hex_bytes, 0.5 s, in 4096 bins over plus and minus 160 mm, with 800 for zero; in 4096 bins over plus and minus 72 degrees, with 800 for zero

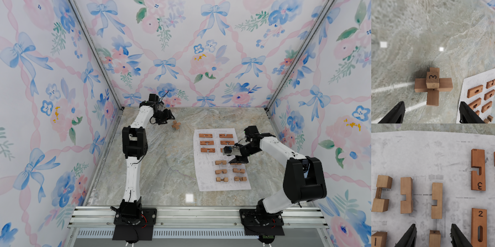R 252 795 394, -56 83 2, -5 -7 100, 40. L -102 795 677, 55 79 28, 81 -58 4, 63. Camera 879, 0 78 63, 100 -1 0

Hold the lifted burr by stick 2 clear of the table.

7FE8028098028038048F27FC81080E8008008004DC
